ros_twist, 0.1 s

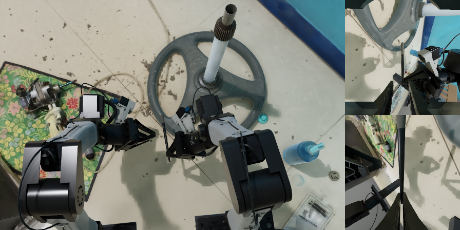R 219 -30 170, -15 71 -69, -7 -70 -71, 6. L 272 28 185, -2 -82 -57, 16 -56 81, 32. Camera 107 -25 1145, 23 -2 -97, -9 -100 0

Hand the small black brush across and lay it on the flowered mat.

right_twist: {linear: {x: 0.000, y: 0.000, z: 0.000}, angular: {x: 0.00, y: 0.00, z: 0.00}}
right_gripper: {position: 0.000}
left_twist: {linear: {x: -0.022, y: -0.088, z: -0.068}, angular: {x: 0.07, y: 0.06, z: 0.01}}
left_gripper: {position: 0.033}
